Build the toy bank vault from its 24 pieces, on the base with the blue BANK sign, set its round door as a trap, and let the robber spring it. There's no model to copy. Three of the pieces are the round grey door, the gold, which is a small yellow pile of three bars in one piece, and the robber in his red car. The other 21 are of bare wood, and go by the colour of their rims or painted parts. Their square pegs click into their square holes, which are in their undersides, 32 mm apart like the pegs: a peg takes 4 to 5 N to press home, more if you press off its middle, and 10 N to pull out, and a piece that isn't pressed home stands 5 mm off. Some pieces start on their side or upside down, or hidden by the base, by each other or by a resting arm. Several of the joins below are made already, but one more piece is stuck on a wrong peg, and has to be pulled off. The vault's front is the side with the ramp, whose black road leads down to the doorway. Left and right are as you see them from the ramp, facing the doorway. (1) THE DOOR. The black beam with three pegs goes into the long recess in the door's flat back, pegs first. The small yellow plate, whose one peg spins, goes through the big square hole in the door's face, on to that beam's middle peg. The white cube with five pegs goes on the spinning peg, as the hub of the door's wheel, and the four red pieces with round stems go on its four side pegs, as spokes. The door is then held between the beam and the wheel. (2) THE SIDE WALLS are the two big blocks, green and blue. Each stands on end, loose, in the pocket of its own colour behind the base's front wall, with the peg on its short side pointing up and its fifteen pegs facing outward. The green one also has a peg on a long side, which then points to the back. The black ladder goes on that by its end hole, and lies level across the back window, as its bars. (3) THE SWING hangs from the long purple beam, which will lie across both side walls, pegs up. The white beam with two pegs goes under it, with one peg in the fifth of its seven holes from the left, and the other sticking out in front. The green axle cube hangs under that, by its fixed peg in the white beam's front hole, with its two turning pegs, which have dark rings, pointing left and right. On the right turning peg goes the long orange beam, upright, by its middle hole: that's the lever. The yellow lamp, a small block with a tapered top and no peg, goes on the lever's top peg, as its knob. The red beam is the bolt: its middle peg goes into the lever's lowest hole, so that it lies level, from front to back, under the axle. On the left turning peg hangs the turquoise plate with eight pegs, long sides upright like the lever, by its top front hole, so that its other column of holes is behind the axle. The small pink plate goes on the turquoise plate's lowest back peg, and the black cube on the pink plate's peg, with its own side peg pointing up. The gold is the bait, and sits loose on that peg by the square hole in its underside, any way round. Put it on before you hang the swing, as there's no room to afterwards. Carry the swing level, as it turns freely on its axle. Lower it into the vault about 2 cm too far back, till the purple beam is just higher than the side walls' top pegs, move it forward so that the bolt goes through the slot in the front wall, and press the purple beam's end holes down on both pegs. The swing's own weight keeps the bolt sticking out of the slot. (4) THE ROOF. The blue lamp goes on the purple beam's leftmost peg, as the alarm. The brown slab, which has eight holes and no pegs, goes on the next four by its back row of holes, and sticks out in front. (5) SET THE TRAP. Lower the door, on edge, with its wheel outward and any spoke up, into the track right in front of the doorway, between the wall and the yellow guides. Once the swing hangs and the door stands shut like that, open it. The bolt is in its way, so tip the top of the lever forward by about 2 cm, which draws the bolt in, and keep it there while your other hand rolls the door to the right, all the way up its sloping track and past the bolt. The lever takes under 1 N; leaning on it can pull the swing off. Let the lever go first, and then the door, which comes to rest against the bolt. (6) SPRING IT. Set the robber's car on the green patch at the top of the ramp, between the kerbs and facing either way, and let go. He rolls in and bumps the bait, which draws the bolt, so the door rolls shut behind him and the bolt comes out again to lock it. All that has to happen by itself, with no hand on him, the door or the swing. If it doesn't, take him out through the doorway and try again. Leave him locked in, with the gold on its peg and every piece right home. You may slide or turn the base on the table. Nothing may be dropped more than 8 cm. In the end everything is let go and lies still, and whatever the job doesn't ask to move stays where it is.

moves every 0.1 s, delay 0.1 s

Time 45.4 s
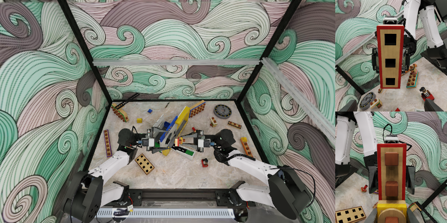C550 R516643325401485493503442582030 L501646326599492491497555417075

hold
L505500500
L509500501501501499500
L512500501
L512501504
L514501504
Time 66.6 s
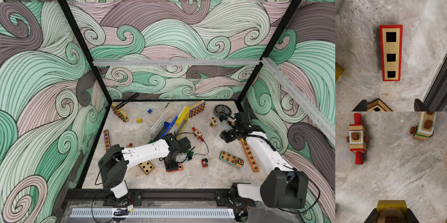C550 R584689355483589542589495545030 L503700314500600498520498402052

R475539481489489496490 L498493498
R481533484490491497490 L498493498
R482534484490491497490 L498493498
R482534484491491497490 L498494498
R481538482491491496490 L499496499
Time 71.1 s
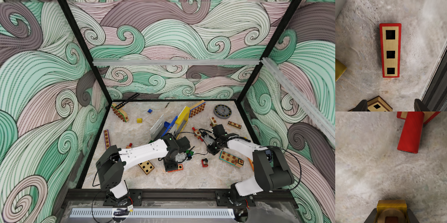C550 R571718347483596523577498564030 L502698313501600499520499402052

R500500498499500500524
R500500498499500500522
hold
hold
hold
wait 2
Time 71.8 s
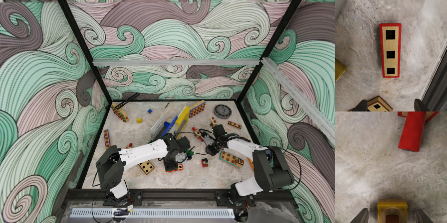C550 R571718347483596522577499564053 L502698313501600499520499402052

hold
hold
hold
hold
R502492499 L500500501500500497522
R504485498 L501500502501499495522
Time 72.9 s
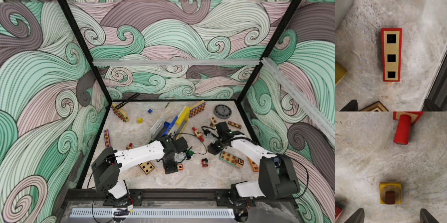C550 R574708346484596523579498562069 L503698314509600501521499402074

R532483494493508495500 L507498502501501488500
R538489494492510494500 L506502502501501489500
R542490497492511494500 L505502501501501490500
R544494497491511493500 L506505501501502491500
R545498495489511493500 L507507500501502492500
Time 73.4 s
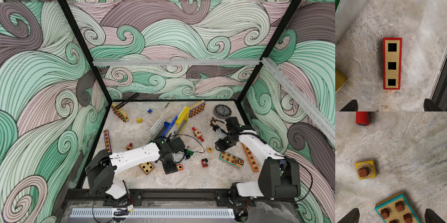C550 R587701345491598518587499550075 L505699314519598503522499402074

R542499494490510494500 L507508500501502494500
R543499491490511494500 L506509500501502495500
R544498489489511494500 L506511500500502496500
R541498489489510495500 L505513500500501497500
R542498486489510495500 L503511499499501498500
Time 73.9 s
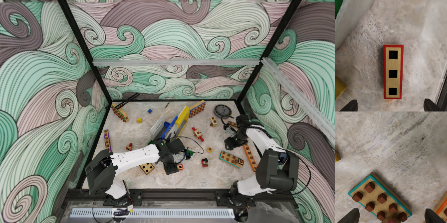C550 R605701344500600506595498532075 L507702315524597505521499402074

R542498483488511496500 L502508499
R537498483489509497500 L501505498
R538498481488509497500 L500505498
R538498477487509498500 L499505497
R529498480489507498500 L499505497
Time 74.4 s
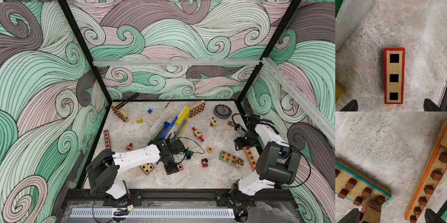C550 R620701339503600493598498518075 L508703315524597505521500402074

R529499478489507499500 L499505497
R528499476489507500500 L499505497
R522499481491505500500 L499505497
R522500479491506500500 L499505497
R518501480492504500500 L499505497
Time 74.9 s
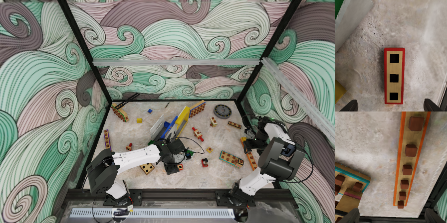C550 R631701333503599484600498506075 L508703315524597505521499402074

R515501482492504501500 L499504498
R513505483493503501500 L500502499
R509507486494501501500
R507508487495500501500
R505508488496500501500
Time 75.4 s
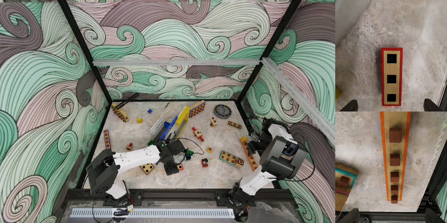C550 R635703329501598479600499502075 L508704315525597503521498402074

R503510490496500501500
R502511491497499500500
R502512492
R502512492
R503510493
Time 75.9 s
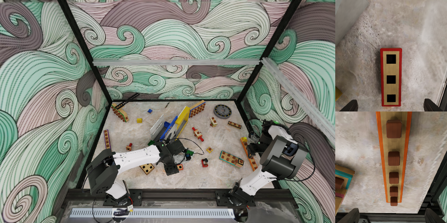C550 R635705327501597477600499501075 L508704314525597503520498402074

R504507494
R503505494
R503503495
R502503494
R502503494
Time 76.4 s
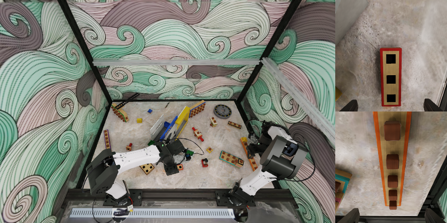C550 R635707327502598478600499502075 L508705314525597503520498402074

R502503494
R502503494
R502503494
R502503494
R501503494
R500502495
R500501497
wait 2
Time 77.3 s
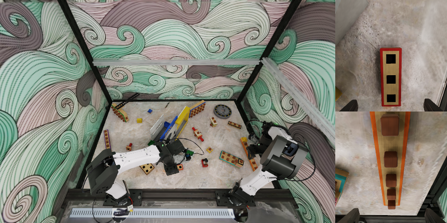C550 R636707326502597476600499502075 L508705314525597503520498402074

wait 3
R499505498 L501505500
R499510496 L502510501
R499514496 L503514502
R501514498 L505516503
R503515500 L506517503
R503514500 L507516502
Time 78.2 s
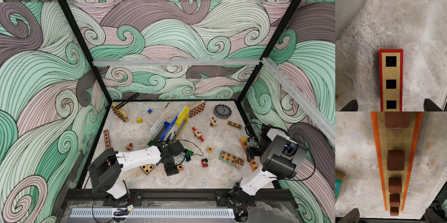C550 R635711324500597474600500502075 L508708314525597503520498402074

R503513500 L506514502
R503509502 L505509502
R503507503 L505508502
R503507502 L505509502
R502507501 L504510501
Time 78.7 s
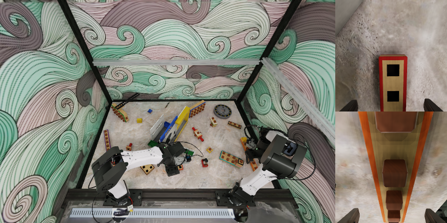C550 R635716323501597475600500502075 L510712315526597503520498402074

R502507500 L503510500
R502507501 L503509500
R502506501 L503507500
R502505501 L502507500
R501502502 L502505499
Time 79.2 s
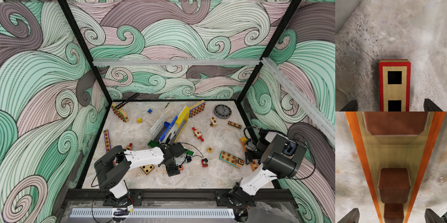C550 R635718322501597475600500502075 L510715316526597503520498402074

R501501502 L501504499
L501504499
L500504499
L500504498
L500504498
L500504498
L500503498
L500503498
L500503499
L500503498
L500503498
L500503499
L500503499
L500503498
L500503498
L500503499
L500503498
L500503498
L500503499
L500503499
L501503499
L501503498
L500503499
L500503499
L500503498
L500503498
L500503498
R500500500500500500460 L500503498500500500460
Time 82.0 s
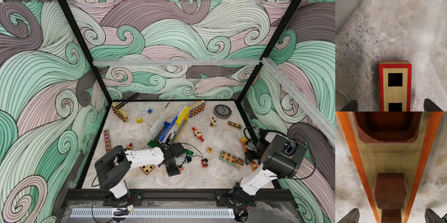C550 R636719323501597476600499502075 L510715316526597504520498402074

R500500500500500500460 L500503499500500500460
R500500500500500500460 L501503499500500501460
R500500500500500500464 L502501500500500500464
R500500500500500500469 L502501500500500500469
R500500500500500500470 L502501500500499500469
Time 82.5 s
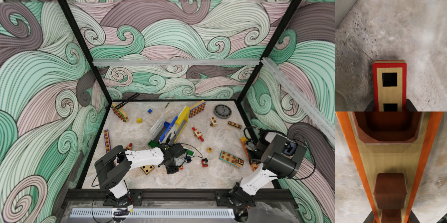C550 R636719323501597476600499502031 L510716316526597503520498402031

R500500500500500500470 L502501500500499500469
hold
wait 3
R500491500 L501492500
R500482500 L501483500
R499469501 L501468501500499499490
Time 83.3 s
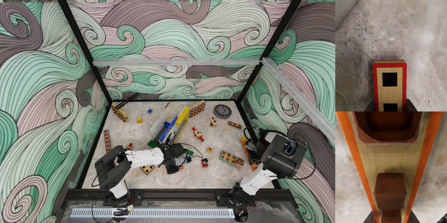C550 R635719322501597475600500502031 L510716315525597503521498402031

R499458503501499500490 L501455504500498497490
R493457516508496499490 L507450505499494491490
R486461526513494500490 L510451504497491486490
R477470534516491502490 L512459502495489483490
R473475540518490504490 L512464503493488481490
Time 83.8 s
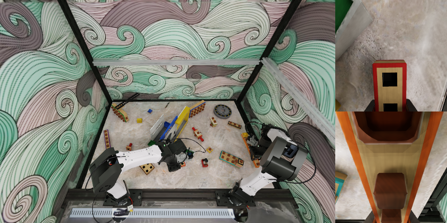C550 R634709327503598480600498506031 L513704316532595503525495403031

R478480536517491504490 L512469505494489483490
R477479539519491504490 L514469505495490481490
R477478543522490503490 L515469505495490480490
R478478542522490503490 L513471505495491481490
R476476544523489503490 L513468505495491480490
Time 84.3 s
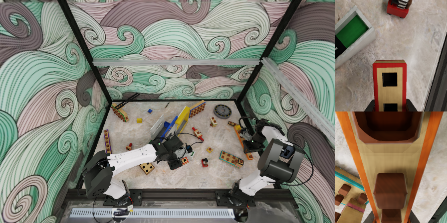C550 R625705338499600495598502517031 L517696316548588501535482408031

R473475544523489504490 L513467505494491479490
R475476540521489504490 L512469505495492481490
R472474540522488505490 L511466505495492480490
R470472540523488506490 L512463505494493478490
R471472538523489505490 L509465505495494480490
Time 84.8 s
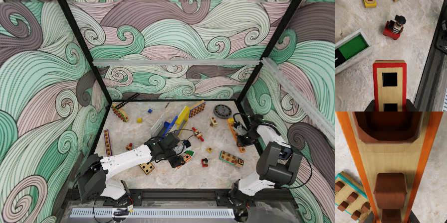C550 R615701348494599512595503530031 L521689316564577500540467414031

R467470537523488506490 L509462506495494479490
R465469536523487507490 L508460507495493478490
R467472532521487506490 L506463507495494479490
R464470530522486507490 L505460508495494478490
R462468529522485508490 L504457510495494477490
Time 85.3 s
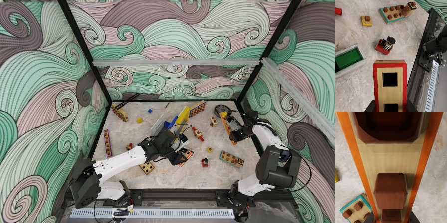C550 R603695359484594529590502544031 L523680318579562500540450423030

R464468526521487507490 L503460509496495479490
R462466525522486508490 L500457511496495478490
R459464524522485508490 L498455511496495477490
R463465521521486508490 L497458511496495479490
R460463520521485509490 L494456512496495479490
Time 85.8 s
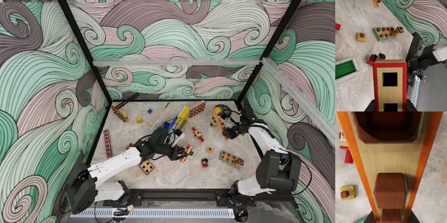C550 R592690364473588539583500556031 L523672321588547502535436432030

R458461518522484509490 L492454514496494478490
R461462516520485509490 L490458514497495480490
R455458513522483510490 L485455517497494478490
R452454511523481511490 L481452520496493477490
R448451508524480511490 L476453522497492477490
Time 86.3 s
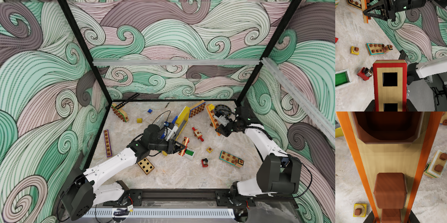C550 R577682368458578547572497570031 L519662328596527509527421445030

R448449505525479512490 L475453520498493478490
R458455504522483511490 L479459514500495481490
R459456501521483511490 L479462512501496483490
R458454498521482511490 L477463511501496484490
R462456497520483510490 L478466509502496486490
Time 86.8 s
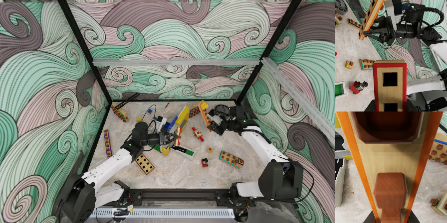C550 R562674368442565548558492581031 L511654336598510517517412456030

R461453493520482511490 L479467507503496487490
R460452490521482511490 L480469504504497487490
R463455490519483511490 L481472503505497489490
R463454486520482511490 L483474503505498490490
R463452484520481512490 L485474502505498491490
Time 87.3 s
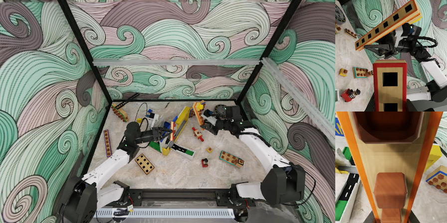C550 R549665364428554545544485589031 L505649340597499523509408461030

R466455484519483511490 L487477501506498492490
R465453480519482511490 L492481500506499494490
R466453477520481512490 L498484499506499495490
R470456479518483511490 L500486499506499496490
R471456475518482511490 L502489501506499497490
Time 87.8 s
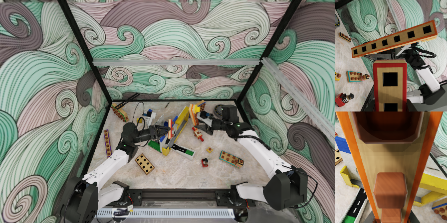C550 R537657358417542536529477593031 L503645341597494523503408461030

R470454473519481512490 L505492502506499498490
R470454469519480512490 L507493503505498498490
R471454467519480512490 L507492504506497498490
R476456469518482512490 L503489505507496498490
R479459470517483511490 L500487505507496498490
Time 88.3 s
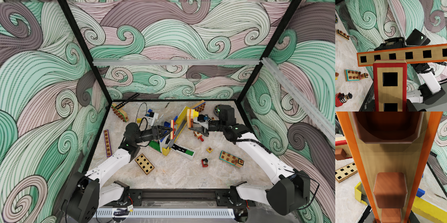C550 R527648349408530523513468594031 L506647340598494521503407463030

R486466477514488509490 L498486505508496497490
R488468479513489509490 L498485504508497497490
R489469480513490508490 L498485503508497498490
R490472482512491508490 L498486503507497498490
R490472483511492507490 L497486503507497498490
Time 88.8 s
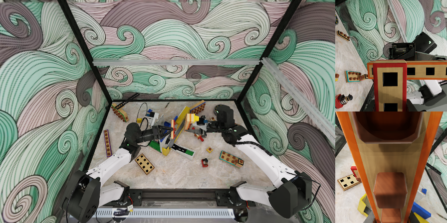C550 R523644344405525516506463593031 L507647341597494522503407462030

R490473484511492507490 L497486502507497498490
R492474486510493507490 L497486502507497498490
R492474488509494507490 L497486502507497498490
R491476491508496506490 L497486502507497498490
R491477491508496506490 L498486502507497498490
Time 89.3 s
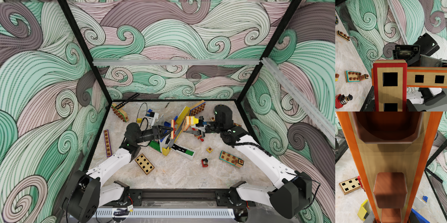C550 R520643342403522513503460592031 L507647341597494522503407462030

R491478493507497505490 L498486502507497498490
R491479496507498505490 L498487501507498498490
R492480497506499505490 L498487500506499498490
R494480499506499505490 L498488500506499498490
R496480500506500505490 L498488500506499499490
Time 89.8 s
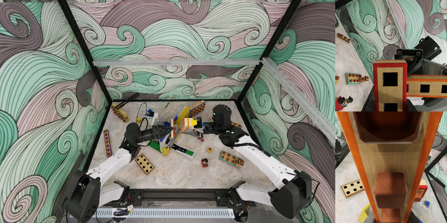C550 R517642340403521510501459591031 L506646342597493523503408461030

R497481500506500504490 L498489500505499499490
R497481499506499504490 L498489500505499499490
R497481499506499504490 L498489500505499499490
R497481499506499504490 L498489500505499499490
R497481498506499504490 L498489500505499499490
R497481498506499504490 L498489500505499499490
R497481498506499504490 L499490500505499499490
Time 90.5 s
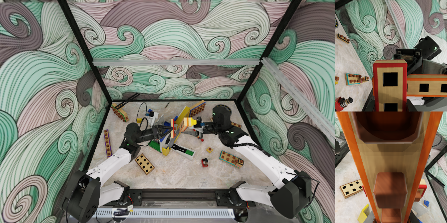C550 R517642340403521511501459591031 L506646342597493523503408460030

R497481498506499505490 L499492500504499499490
R497481498506499505490 L499495501
R498481499506499504490 L499497501
R499483499505499504490 L499497501
R499484498505499504490 L499497501
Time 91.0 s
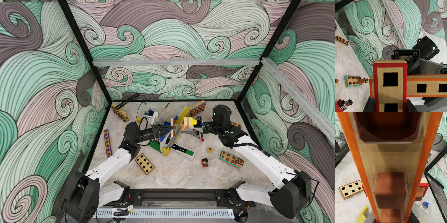C550 R517641340403520511502458591031 L506645341597492523502409458030

R499484498505499504490 L499497501
R499484498505499503490 L499497501
R499484498505499503490 L500497500
R499484498505499503490 L500498500
R499484498505499503490
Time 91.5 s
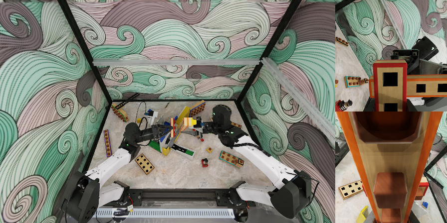C550 R517641340403520511502458591031 L506644342597491524502410457030

R499484498505499503490
R499484498505499503490
R499486498505499503490
R499489498504499503490
R500492498503499502490
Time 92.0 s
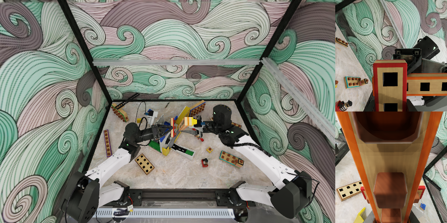C550 R516639340402519511502456590031 L506644342597491524502410457030

R500494498
R500495498
R500494498
R500494498
R500494497
R500495498
R500495498
R500495498
R500495498
R500495498
R500495498
R500496498
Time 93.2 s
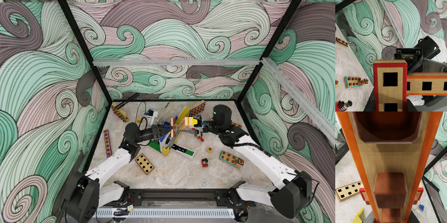C550 R516638340402518512502455589031 L506644342597491524502410457030

R501496497
R501497497
R501498497
R500498498
R500499498
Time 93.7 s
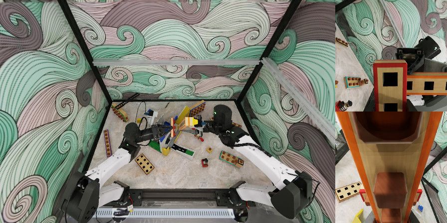C550 R516637340402517512502454589031 L506644342597491524502410457030

hold
L502501501
L503502502
L504503503501501500490
L506504504
L507506504
L508507503500503501490
L507507502
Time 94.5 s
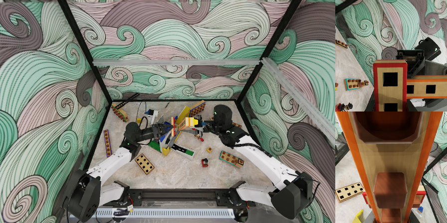C550 R516637340402517511502454589031 L507643343597490524502411455030

L505506501
L504506499
L504505498
L504506498
L504506498
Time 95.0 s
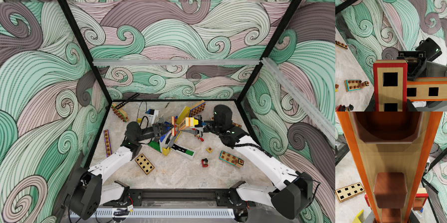C550 R516637340402517511502454589031 L507643343597490523502411454030

L504506498
L504506498
L504506498
L504506498
L504506498
L504506498
L503506499
L502505499
L501503499
L501501499
L501501499
